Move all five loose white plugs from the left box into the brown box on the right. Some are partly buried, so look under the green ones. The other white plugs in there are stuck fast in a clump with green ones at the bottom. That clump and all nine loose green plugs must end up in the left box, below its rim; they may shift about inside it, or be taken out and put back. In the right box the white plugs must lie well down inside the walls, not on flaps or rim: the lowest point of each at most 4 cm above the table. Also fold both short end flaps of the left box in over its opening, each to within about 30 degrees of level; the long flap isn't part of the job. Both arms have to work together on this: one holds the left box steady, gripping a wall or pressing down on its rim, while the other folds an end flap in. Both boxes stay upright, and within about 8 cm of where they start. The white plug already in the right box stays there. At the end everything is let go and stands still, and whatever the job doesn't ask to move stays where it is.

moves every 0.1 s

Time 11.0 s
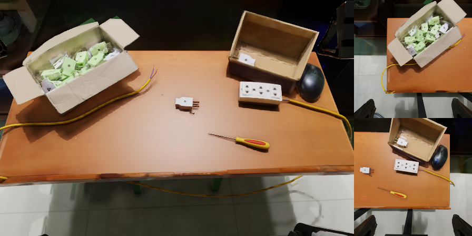C562 R562569313496590543600502505094 L426564307496588548600502505093

L498513509496509501491
L496527519493518502491
L495542530489529502485
L494550537487535502489
L494550540488540502483
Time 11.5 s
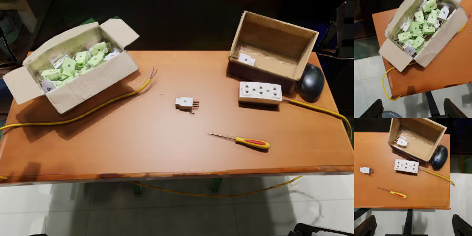C562 R562569313496590543600502505094 L424578315505594534598502480072

L495548539489542502488
L495544539491542501484
L494540539492543501489
L495540536492541501484
L496540531490540501489
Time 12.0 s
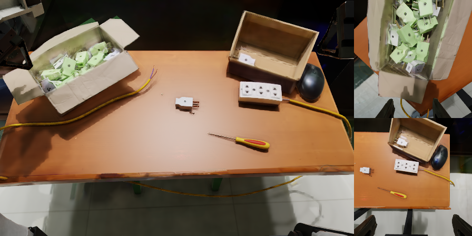C562 R562569313496590543600502505094 L420597331514598515580498440048

L499531520491533500491
L501522510491526500500
L504509499493517500500
L505501494495511499500
L505499492496506499500
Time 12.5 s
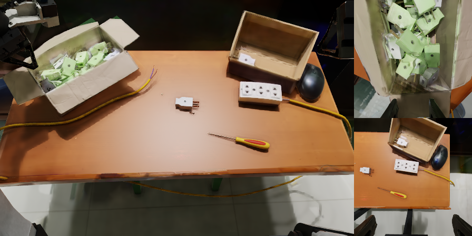C562 R562569313496590543600502505094 L418607339515599504559494420039

L505500492496504499500
L505500494496503499500
L505499494496502498500
L504500495497501499500
L503501496
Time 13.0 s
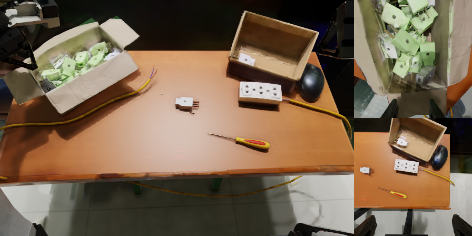C562 R562569313496590543600502505094 L418606338515599502557493418039

L503502497
L502502498
L501502499
L500502500
L500502500
L500502500
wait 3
L504514497495500496500
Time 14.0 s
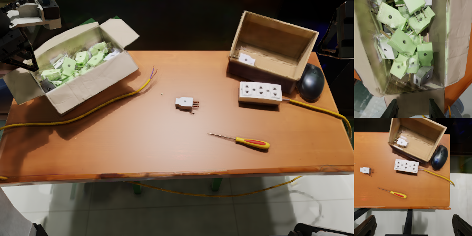C562 R562569313496590543600502505094 L419607337516599500557491418039

L508527495490499493500
L510532494490499492500
L510529493491499492500
L509519496497499493500
L508512501502499495500
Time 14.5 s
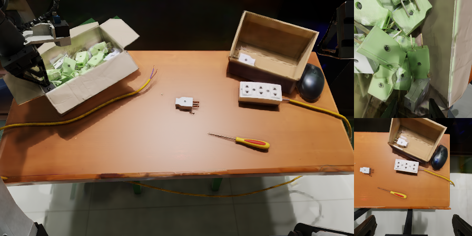C562 R562569313496590543600502505094 L421618334523596487556476421039

L507511502503499496500
L506508502504499497500
L502502502504499499500
L500499502503499499500
hold
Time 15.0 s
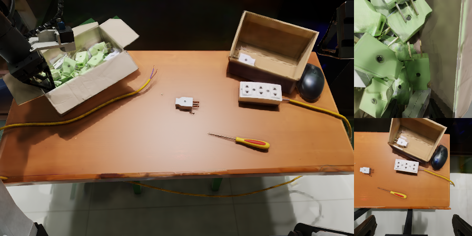C562 R562569313496590543600502505094 L423622333525596489555476420039

hold
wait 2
L501499501
L502499501
L502499501
L502499501
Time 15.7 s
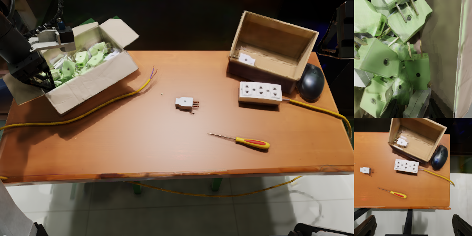C562 R562569313496590543600502505094 L423622334525596490555477420039

L502499501
L502499501
hold
hold
hold
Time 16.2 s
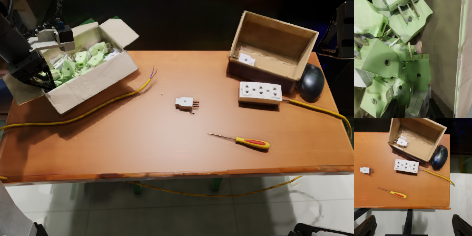C562 R562569313496590543600502505094 L423622334527596490556477420039

hold
hold
L502497497500500500494
L504495494500500500494
L506493491500500500490
L506492488499500500492
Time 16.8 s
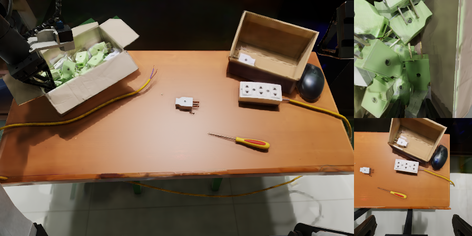C562 R562569313496590543600502505094 L424621333527596493556479420029

L505493489498500500470
L504495492497500501473
L502497494497501501480
L502498495497502501481
L502498495498502501481
L501498495498502501481
L502497497498501502490
L501495499
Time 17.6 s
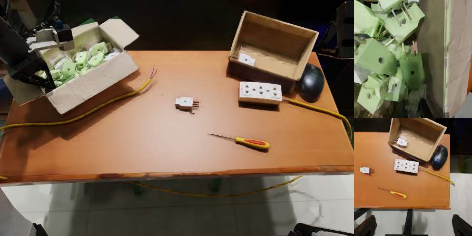C562 R562569313496590543600502505094 L425620332528596493557478421019

L501494502499500502490
L501494504
L498494507501498502483
L497493511502498502484
L496490510502497502484
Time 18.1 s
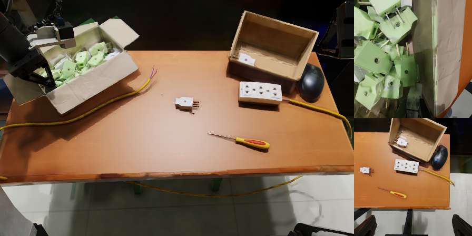C562 R562569313496590543600502505094 L426617332527596491557476421016

L497487509502498502485
L498486507502498502490
L498485505502498502490
L498478504506498502490
L497471502509498503490
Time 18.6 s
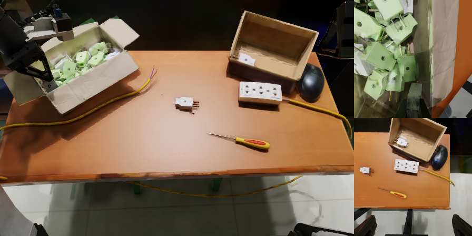C562 R562569313496590543600502505094 L426613333526596493558479422016

L496464502513498503490
L496459502515498503490
L496471502512498503490
L495485504508498502490
L495496505504498501490
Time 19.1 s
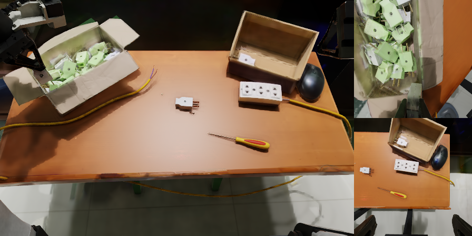C562 R562569313496590543600502505094 L427602332524597504559488420016

L494498506504498501490
L494498507504498501490
L494498507504498501490
L495497506503499501490
L496497504
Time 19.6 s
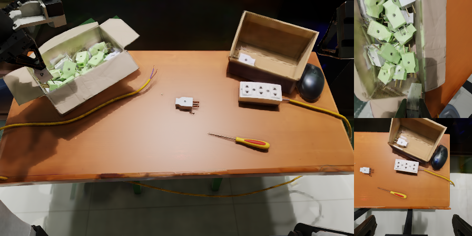C562 R562569313496590543600502505094 L426603333524597505559490420016

L497497503
L497497502
L497497502
L497497502
L499498501
hold
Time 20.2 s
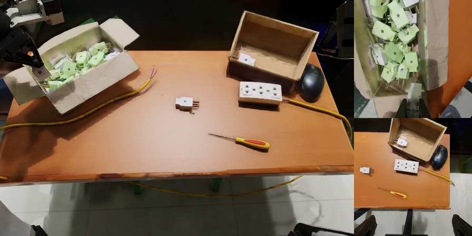C562 R562569313496590543600502505094 L425602334523597507559491420016

hold
hold
L519498504507502503490
L538496508514504505490
L562491512522506508490
L576485521529508511490
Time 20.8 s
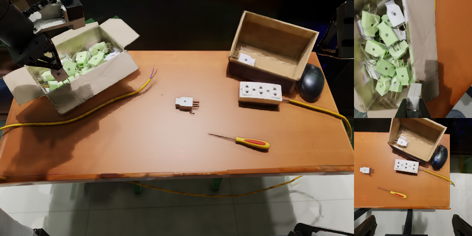C562 R562569313496590543600502505094 L439601333521597516554502416016

L578484528534507513490
L574487534536504514490
L570489536536501515490
L569487538537500515490
L561490537536498514490
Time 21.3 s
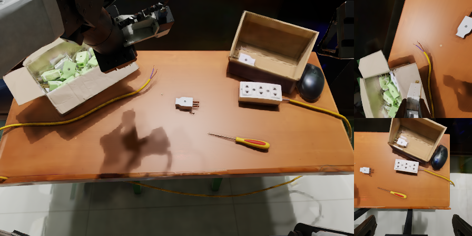C562 R562569313496590543600502505094 L474598339511587548536542416016

L555493535536498513490
L544508533534496514490
L540523531533496514490
L539543530534496516490
L541552528536497517490
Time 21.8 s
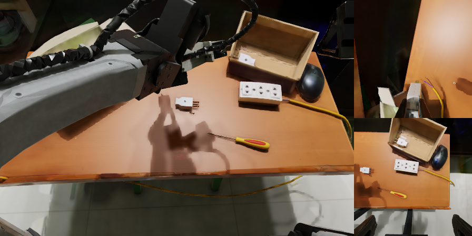C562 R562569313496590543600502505094 L495611344501568574520572434016

L536544526536498515490
L530530525535498512490
L519512522529497505490
L512505519523496500490
L505507512516495498490
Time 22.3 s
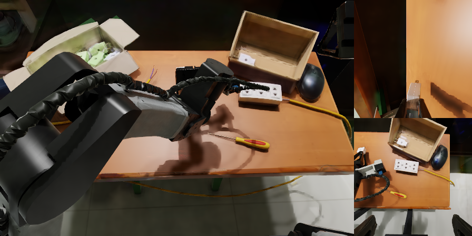C562 R562569313496590543600502505094 L505628350495547588506588454016

L502515506511496499490
L500514501507497500490
L499509499506497500490
L499502498505497500518
L498503498504497501518
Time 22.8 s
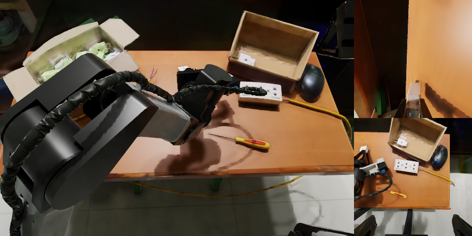C562 R562569313496590543600502505094 L505631352495542591509591458024

L498504497503497501515
L498504497503498501500
L498505497503498501500
L498504498
hold
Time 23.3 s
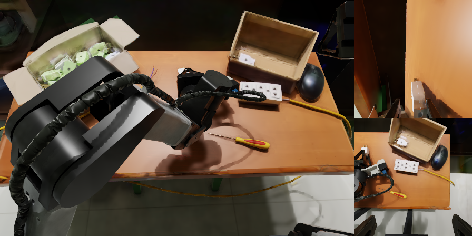C562 R562569313496590543600502505094 L505632351493539592509592461032

hold
hold
hold
hold
L500494488
L501488475
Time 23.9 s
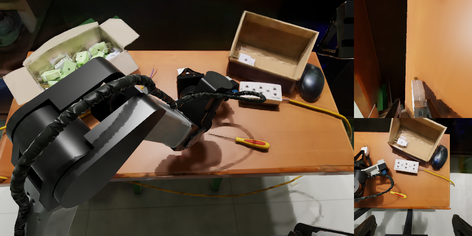C562 R562569313496590543600502505094 L505632351492539592508592462032

L494478475495498496500
L488469482490496490500
R488511509498498499488 L473455496484490482500
R476522517496497499488 L461450503477487476500
R461538528493496498477 L453451507472486473500
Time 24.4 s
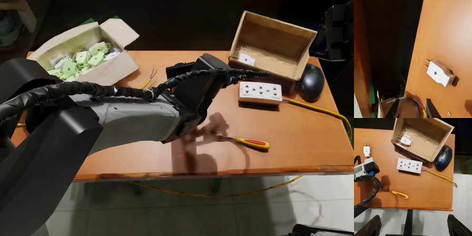C562 R559571315496591541600501508082 L500621345492549587520586453032

R456546537491497497482 L451457503468486471500
R454548542492498497481 L449475495465486474500
R455547544493499496490 L447488490462485476500
R455547543494499497495 L443501487460483478500
R453546542494499497500 L440507487460481478500
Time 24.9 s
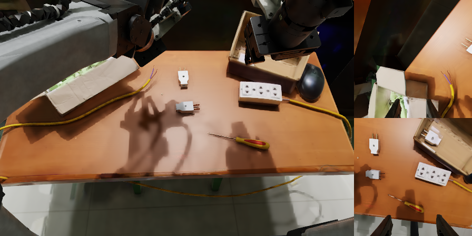C562 R536594329496597523598499520055 L475603354494577564560553441032

R452544544495498498500 L440516487460480479500
R450540545496497498500 L440521485459479479500
R450540544495497498500 L444517483460480480500
R449541542494496498500 L448510483462481479500
R453540537493496498500 L463505479469485482500
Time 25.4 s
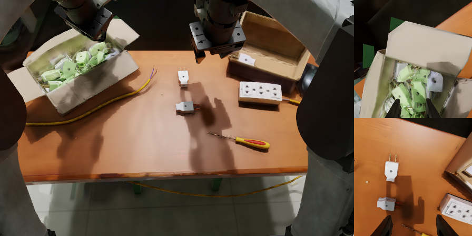C562 R515614347497599514596499527055 L448608360500596530585516449032

R458539529492496498500 L476503474473488485500
R471529517492498498500 L493501470479494489500
R480521507492499498500 L504498474486497491500
R491511498493500499500 L507497476490498493500
R497505494495500499500 L506496481492498494500
